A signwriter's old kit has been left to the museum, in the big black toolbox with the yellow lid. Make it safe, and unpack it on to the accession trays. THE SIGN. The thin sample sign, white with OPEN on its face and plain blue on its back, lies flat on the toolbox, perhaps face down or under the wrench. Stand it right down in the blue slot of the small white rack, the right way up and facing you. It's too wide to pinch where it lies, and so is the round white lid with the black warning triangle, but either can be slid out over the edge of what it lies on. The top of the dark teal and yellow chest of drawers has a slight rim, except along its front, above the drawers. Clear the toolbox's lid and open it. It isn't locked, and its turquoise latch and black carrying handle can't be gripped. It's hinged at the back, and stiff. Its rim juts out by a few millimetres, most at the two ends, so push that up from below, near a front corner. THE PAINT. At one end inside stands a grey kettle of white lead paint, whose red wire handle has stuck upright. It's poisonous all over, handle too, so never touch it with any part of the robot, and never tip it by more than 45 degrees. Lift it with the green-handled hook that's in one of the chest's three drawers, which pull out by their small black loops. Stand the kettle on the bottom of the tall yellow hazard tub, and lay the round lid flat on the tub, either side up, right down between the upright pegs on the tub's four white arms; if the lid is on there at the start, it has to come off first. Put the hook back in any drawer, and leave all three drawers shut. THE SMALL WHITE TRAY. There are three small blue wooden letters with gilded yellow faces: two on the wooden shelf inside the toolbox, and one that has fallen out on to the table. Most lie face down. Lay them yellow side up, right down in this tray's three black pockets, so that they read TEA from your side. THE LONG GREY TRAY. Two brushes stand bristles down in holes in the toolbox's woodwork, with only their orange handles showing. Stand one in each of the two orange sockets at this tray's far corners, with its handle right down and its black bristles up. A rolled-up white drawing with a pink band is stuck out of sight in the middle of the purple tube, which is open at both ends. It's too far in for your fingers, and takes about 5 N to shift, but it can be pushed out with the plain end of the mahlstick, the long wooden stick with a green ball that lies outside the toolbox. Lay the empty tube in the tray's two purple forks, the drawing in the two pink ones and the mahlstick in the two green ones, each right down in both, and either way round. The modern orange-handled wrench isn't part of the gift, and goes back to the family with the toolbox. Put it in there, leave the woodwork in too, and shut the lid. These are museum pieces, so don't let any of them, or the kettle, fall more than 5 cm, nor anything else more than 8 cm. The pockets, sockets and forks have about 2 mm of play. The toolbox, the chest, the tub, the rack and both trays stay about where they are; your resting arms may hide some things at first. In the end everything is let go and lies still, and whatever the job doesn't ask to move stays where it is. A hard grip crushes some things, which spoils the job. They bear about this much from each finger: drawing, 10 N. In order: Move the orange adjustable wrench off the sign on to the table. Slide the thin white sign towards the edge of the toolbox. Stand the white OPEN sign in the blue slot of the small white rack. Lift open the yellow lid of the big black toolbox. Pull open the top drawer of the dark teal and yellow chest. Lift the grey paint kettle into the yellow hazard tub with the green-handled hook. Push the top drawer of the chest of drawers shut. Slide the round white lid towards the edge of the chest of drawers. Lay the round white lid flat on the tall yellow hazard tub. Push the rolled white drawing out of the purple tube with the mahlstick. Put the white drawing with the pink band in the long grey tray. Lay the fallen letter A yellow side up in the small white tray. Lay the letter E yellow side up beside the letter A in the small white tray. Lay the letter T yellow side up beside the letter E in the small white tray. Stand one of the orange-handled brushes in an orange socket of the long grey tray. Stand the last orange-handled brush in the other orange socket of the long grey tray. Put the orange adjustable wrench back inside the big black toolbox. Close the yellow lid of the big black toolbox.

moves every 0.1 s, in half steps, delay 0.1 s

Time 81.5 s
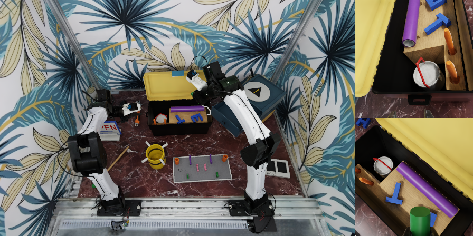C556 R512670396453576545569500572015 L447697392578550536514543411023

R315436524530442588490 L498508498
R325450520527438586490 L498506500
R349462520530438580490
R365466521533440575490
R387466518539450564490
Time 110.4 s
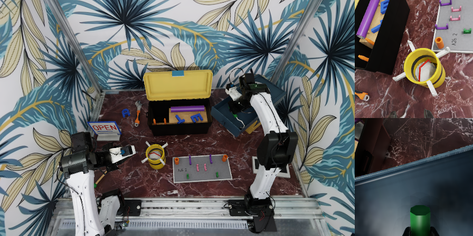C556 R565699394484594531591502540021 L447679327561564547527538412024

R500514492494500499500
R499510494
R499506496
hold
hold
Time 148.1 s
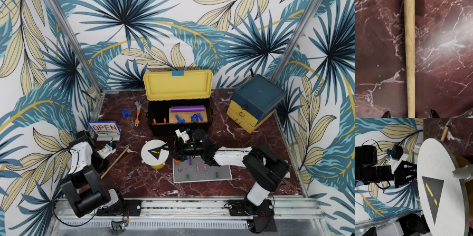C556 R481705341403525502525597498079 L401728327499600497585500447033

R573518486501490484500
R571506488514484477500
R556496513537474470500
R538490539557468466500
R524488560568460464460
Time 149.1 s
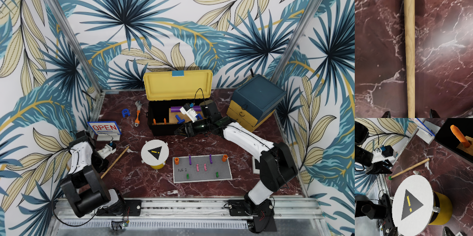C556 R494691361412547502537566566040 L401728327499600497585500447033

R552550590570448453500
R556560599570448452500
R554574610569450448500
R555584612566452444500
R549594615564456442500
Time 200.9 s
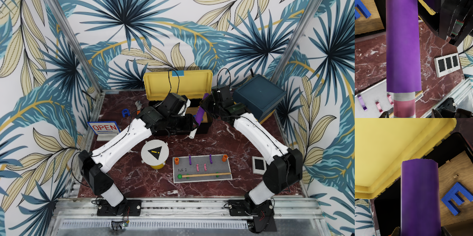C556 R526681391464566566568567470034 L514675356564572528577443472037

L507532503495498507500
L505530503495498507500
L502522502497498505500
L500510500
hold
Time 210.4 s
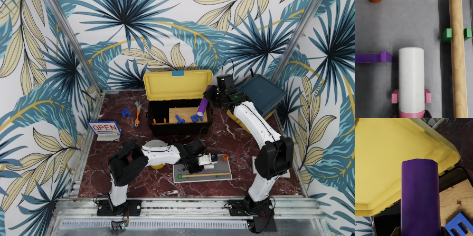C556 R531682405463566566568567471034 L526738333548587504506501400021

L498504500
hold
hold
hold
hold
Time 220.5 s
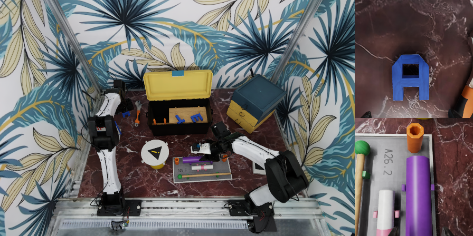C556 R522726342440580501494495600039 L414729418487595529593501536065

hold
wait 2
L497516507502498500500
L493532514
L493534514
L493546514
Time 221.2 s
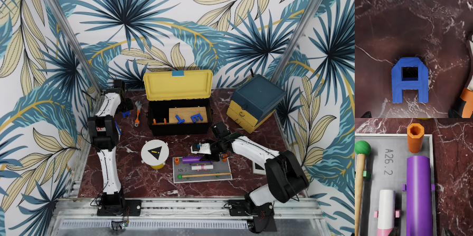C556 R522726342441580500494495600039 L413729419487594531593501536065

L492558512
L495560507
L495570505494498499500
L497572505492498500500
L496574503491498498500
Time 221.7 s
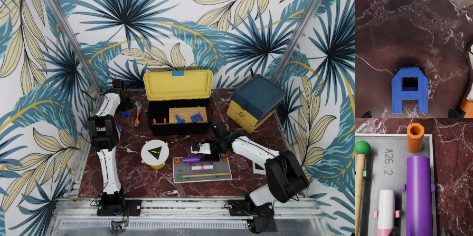C556 R522726342441580500494495600039 L413730422487593535593500537065

L496580499489498498500
L496578499489498498500
L496576499489498498500
L497572496489498498500
L497566496489498498500
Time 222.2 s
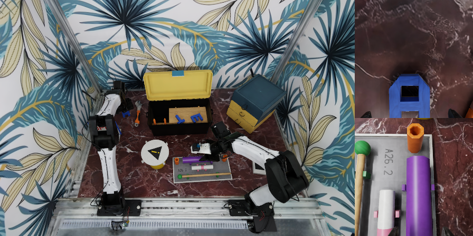C556 R522726342441580500494495600039 L412734423487593534593500537065

L499558494490500500500
L499554494492500500500
L499554496492500500500
L499554494492500500500
L498550492490498500500
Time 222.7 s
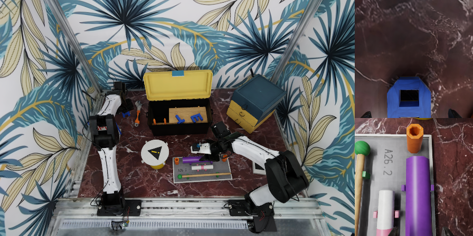C556 R522726343440580501494495600039 L412736423487593534593500537065

L498536492492498500500
L499516494
hold
L500496498
L500496498
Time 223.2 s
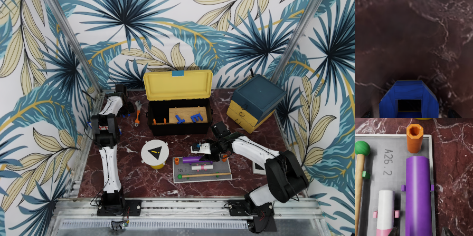C556 R522726343440580500494495600039 L412742422487595530593501538065

L500496498
L500496498
L498496498
L500496498
L500496498
L500496498
L500496498
L500496498500500500494
L498496498500500500494
L500496498500500500488
L500496498500502500488
L498496498500502500488
L498498498500502500488
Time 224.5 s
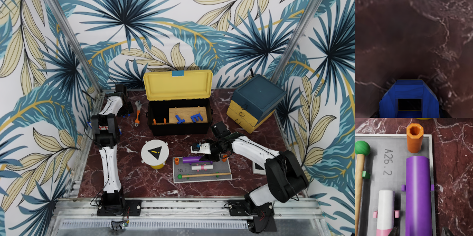C556 R522726343441580500494495600039 L412742422487595530593501538047

L500498500500500500488
L500496500500500500488
L500498500500502500494
L500498500500500500494
L500498500500500500494
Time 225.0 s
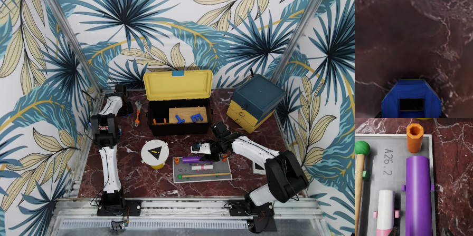C556 R522726343441580500494495600039 L412742422487595530592501538043

L500498500500500500504
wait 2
R506486491476514505500 L502480491498500500500
R513472481455528509500 L503462483496500501500
R522448487438546516500 L508436476496500499500
R526428497431558520500 L510412478
R529418500425564523500 L532386488510504488500
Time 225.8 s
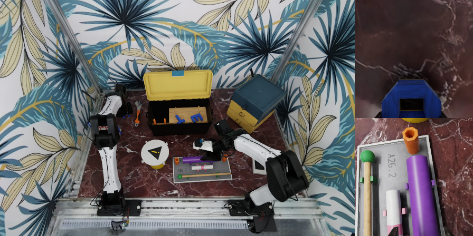C556 R524723343437577496508512599039 L412739418487596525592502538043

R528412498422566526500 L552370496518508478500
R528410497422566526540 L589362484525514460500
R527408495420566526540 L615362473528520447500
R528404497422566528521 L637370459531522439500
R528402498422566528500 L652378456532524437500
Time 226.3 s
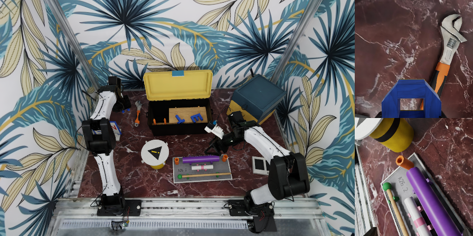C556 R532708347423564495544558569078 L422712411506593536593481532043

R528404498422566528500 L666388461536528436500
R529404500422566528500 L669392469541528437500
R529406500422566528500 L672396472543530439500
R531404502422566528500 L672396472545530438500
R531406504422568530500 L676398471545532440500
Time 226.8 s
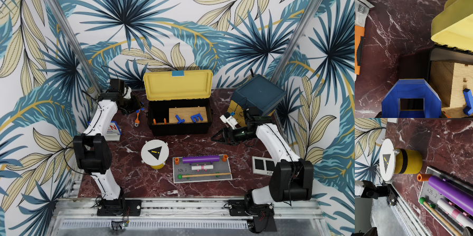C556 R539694350414552505552584514078 L451696398542577548584447511043

R531406504422568530500 L677398469546534442500
R531408504420568530500 L679400469548536444500
R532408506420566528500 L680400464548538444500
R534412506420568528500 L679402458548538444500
R533414504422568528500 L679398454550538441500
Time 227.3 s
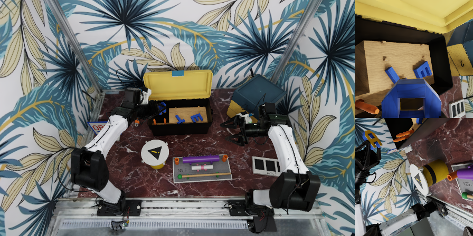C556 R546679354413544521532584456078 L483686387571551548565426483043

R535416501424568527500 L675394447549538439500
R535416503426566527500 L672388443548538435500
R531426504443554521500 L667384438547538429500
R527438503458544514500 L664388435544538426500
R518464497473528507500 L657418430534538426500
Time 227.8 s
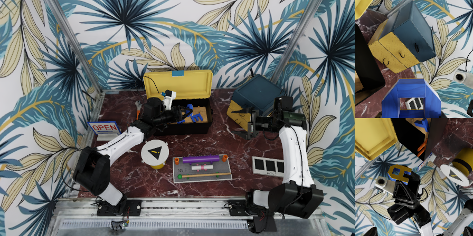C556 R553664356417542536497563422078 L516673375592515537532417454043

R511480494484518501500 L650438425526538427500
R507490493492510500500 L626462434519532439500
R507492493497508496500 L603476445515526452500
R505492493501506496500 L559462468515516462500
R505492493501506496500 L527446484517508470500
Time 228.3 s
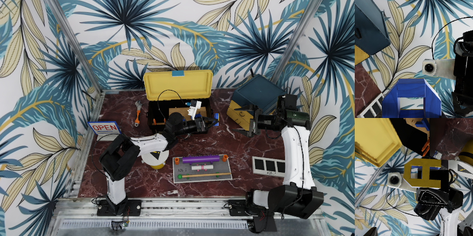C556 R553663356418542538491556418078 L540677364598491519503414449043

R505492495503504495500 L508444490516504476500
R504496497 L507454493513504481500
L505466493509504486500
L505470495509504486500
L505478495508502488500
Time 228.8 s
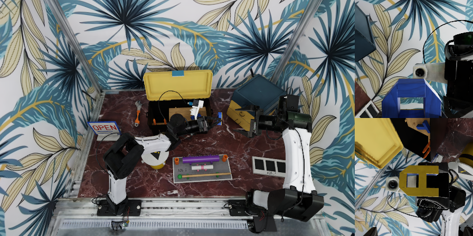C556 R554662355419544540490557418078 L542672363597483518495416446043

L505488495505502493500
L503498495
L503500495
L503500495
L503502495
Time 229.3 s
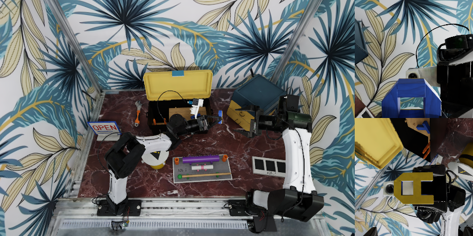C556 R554662355420544540490557418078 L542670363596478517491418444043

hold
hold
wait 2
R486504513
R471508526498498502500
R461514532
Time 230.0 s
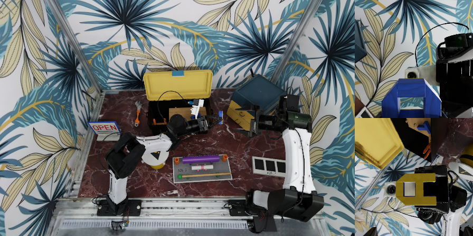C556 R553661356419543540491558419078 L543670363596478516491418444043

R460520532
R475520527
R482516524
R484514522498502500500
R483516516
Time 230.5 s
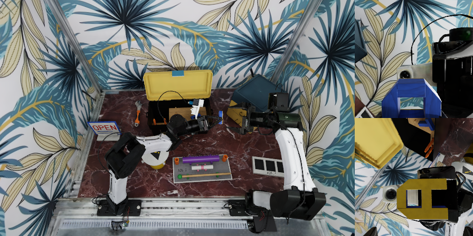C556 R547663360418543539491557418078 L543670363596478516491418444043

R483518516
R483522516
R483522516
R488520513
R488520511
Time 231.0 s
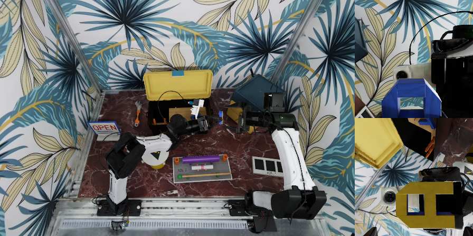C556 R544664361418543538491557418078 L543670363596479516491418444043

R487520509
R485520507
R491514506
R495510505
R497508505
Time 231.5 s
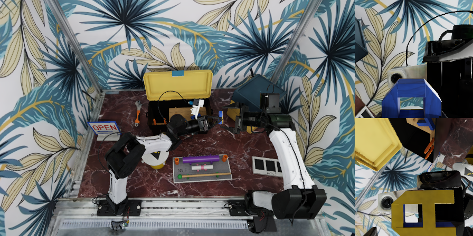C556 R542666362418543538491556417078 L543670363596479516491418444043

R496510503
R496510503
R496510501
R498508500
R498504500
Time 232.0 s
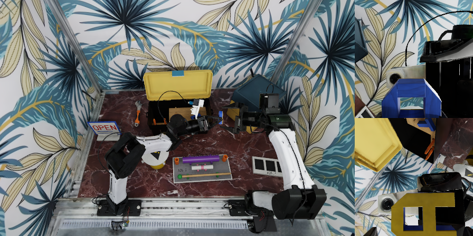C556 R542667362418543538491556417078 L543670363596479516491418444043

hold
hold
hold
R500502500498498500494
R500502500498498500494
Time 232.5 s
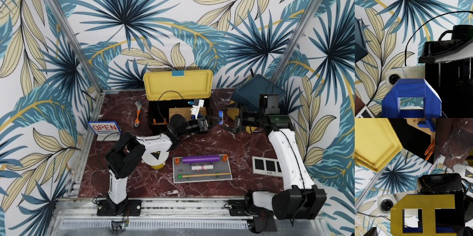C556 R542667362419543539491556418076 L543670363596479516491418444043

R500502500498498500488
R500502500498498500488
R500502500498498500488
R500500500498498500488
R500500500498500500488
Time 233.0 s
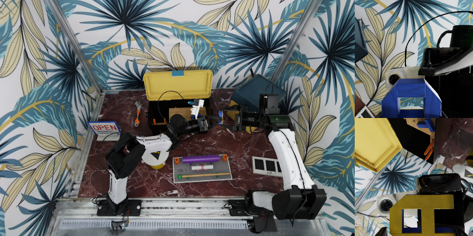C556 R542667362418544538491555417056 L543670363596479517491418444043

R500498502500500500488
R500498502500500500488
R500498502500500500494
R500498502500500500494
R500498500500500500494
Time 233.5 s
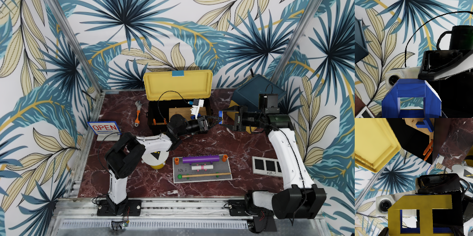C556 R542667362418544538492555417055 L543670363596479517492417444043

R500498500500500500504
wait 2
L500500500502500500514
L500500500502500500512
L500500500502500500508
hold
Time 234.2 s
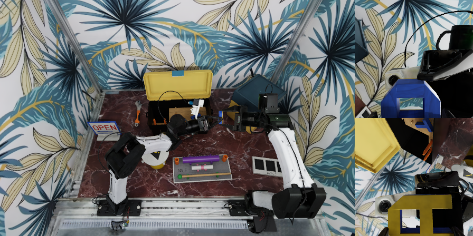C556 R542667362418544537492555417055 L543670363596479517492418444055

hold
hold
hold
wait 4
R523500481497498496500 L474508491500504500500
R546502462494498491500 L446514482504506501500
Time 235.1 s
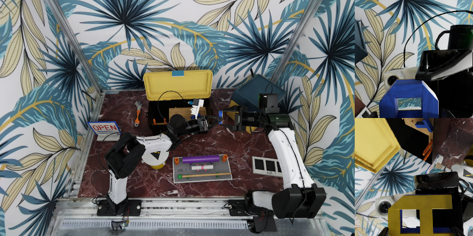C556 R542667362418544537492555417055 L542670362596478516491418443055

R581528455488506470500 L429556492507510525500
R603558453482512451500 L418578510515512546500
R625594451474520432500 L431564532521514557494
R643618451470528420500 L445566540521518563494
R657628447466532413500 L457568541517520564494
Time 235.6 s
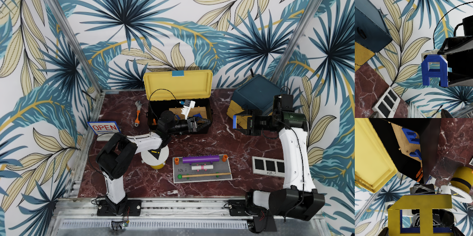C556 R562674357439566543495551414055 L529681368599500511507424436050

R662630443465534407500 L457570539512518563500
R665628439465536405500 L456582535509514566500
R670622440465538405500 L456596535507510568500
R675614445468540402500 L456608533508508572500
R680608450472542401500 L450614534511506577500
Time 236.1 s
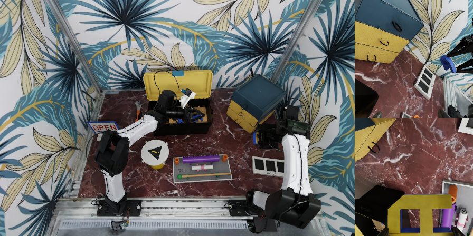C556 R589696348490593535498535406055 L524686380595531509526442423047

R681600454474542399500 L445608533516508582500
R685590457478544398500 L441600534521510588500
R671586458477540405500 L445594529521512588500
R657586457477538413500 L446590525519514586500
R617582463479528435500 L450590514514512581500
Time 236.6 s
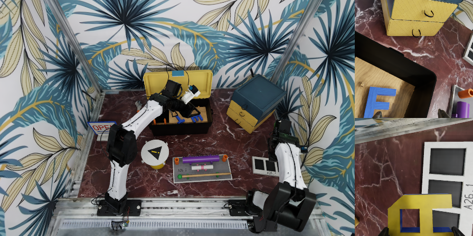C556 R617719339543589514491520402055 L519695393574565517542475413047

R582572470484520452500 L454588505509512578500
R550560476490512469500 L469580496507510564500
R529560474488508480500 L482566500505510554500
R519542474489506486500 L480552494500506539500
R516522476491504487500 L478538490495502525500
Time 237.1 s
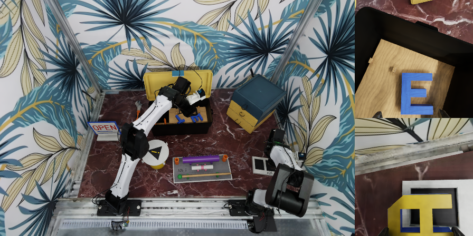C556 R624733336556583504487514402055 L518704398552583522539500408047

R514506479494504489500 L474532481489500518500
R512502477492504489500 L478524482490498512500
R511506473490504490500 L482522483490498510500
R511506471488504492500 L484520483490498510500
R507506474491504494500 L487516484491498508500
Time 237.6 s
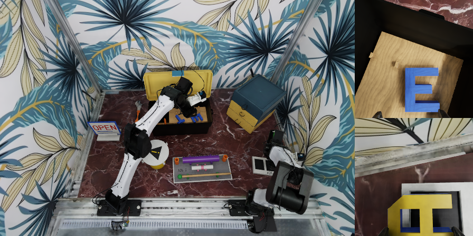C556 R625733336559581504487515402055 L516706397547586521539501408047

R505502483493502495500 L492512489493498505500
R502502489 L497508495
R501500496 L499506496
hold
hold
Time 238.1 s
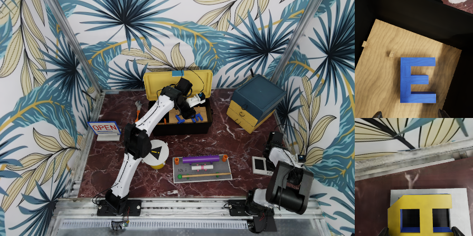C556 R626734333561579501486512402055 L514708395544588519539500408047

L502502502
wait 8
R499504504
R502508508502502502500
R501514506
R501518506
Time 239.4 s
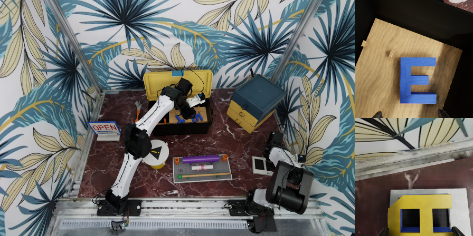C556 R626734333561580501486511402055 L514708395544588519540499408047

R501518506
R501518504
R499518504
R499518504
R499514506
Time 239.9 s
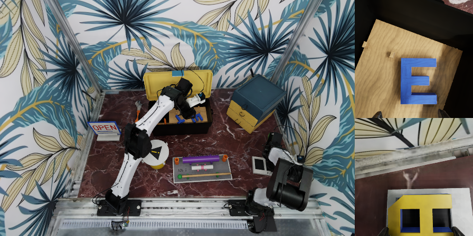C556 R626737333561580501486511402055 L514708396544588519540500408047

R499510506
R497506505
R494504501
R489504498
R487502496
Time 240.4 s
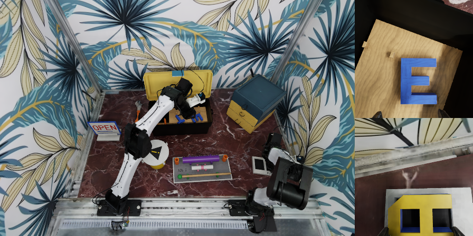C556 R626737333561580500486511402055 L514708396544588519540500408047

R485500495
R485498495
R487500494
R491502496
R493502495
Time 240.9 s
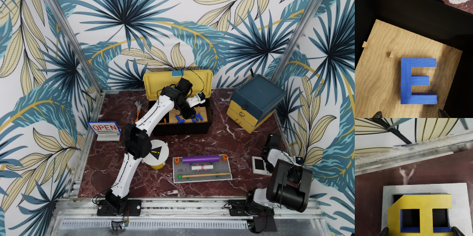C556 R625737333561580501485513402055 L514708396544588519540500408047

R493502495
R493502495
R493502495
R495502497
R497502496
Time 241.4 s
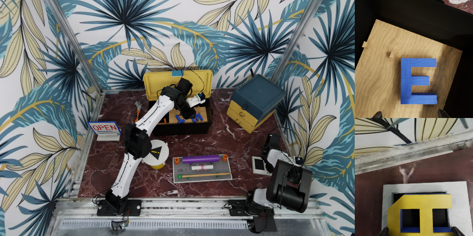C556 R625737333561579502485514402055 L514708396544588519540500408047

R498502498
hold
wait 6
R498502498498498502518
R498502498498498502518
R500502500498500500512
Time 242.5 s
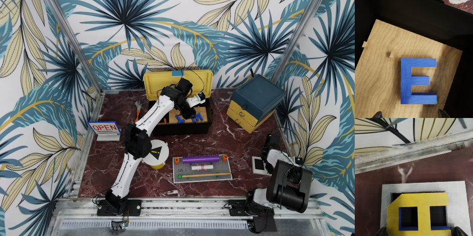C556 R624737331560580500485511402071 L514708396544588519540500408047

R501500506
R502498508
R504498507
R503498505
R503498505
R503498505
R503498505
R503494504
R500488502500500502500
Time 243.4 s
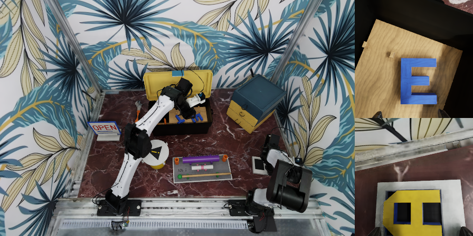C556 R624738331560580499485511402071 L514708396544588519540500408047

R500484500
R500478502
R500472500
R500466498500500500500
R492458489498502500500
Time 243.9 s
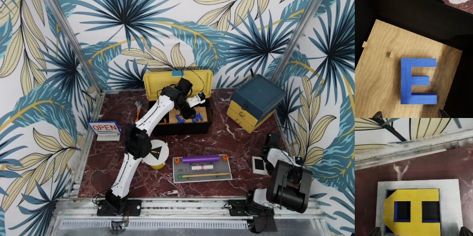C556 R624736331559581499485509402071 L514708396544588519540500408047

R484452481496506501500
R474440493502504498500
R467430511507498496500
R479444508505498495500
R493464497503502495500
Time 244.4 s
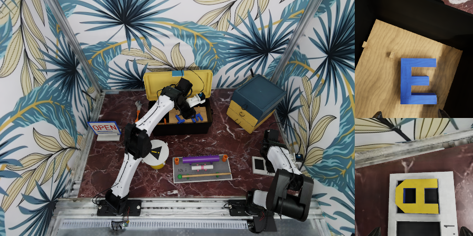C556 R619726334558581503487513402071 L514708396544588519540500408047

R502482487497504495500
R506488487497504495500
R507486493499502494500
R507486495501502494500
R505486497501502494500
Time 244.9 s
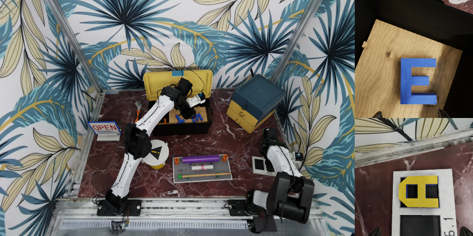C556 R618726333558581501485511402071 L514708396544588519540500408047

R506488499
R504492501
R502494502
hold
hold
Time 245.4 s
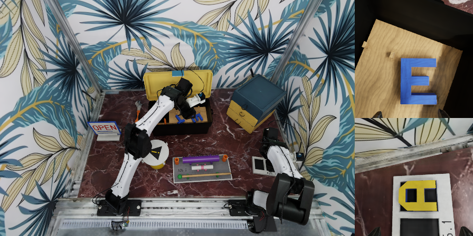C556 R619724332561580500485512402071 L514708396544588519540500408047

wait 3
L511516502
L519530504502502498500
L519532504
L517538505
L518532509
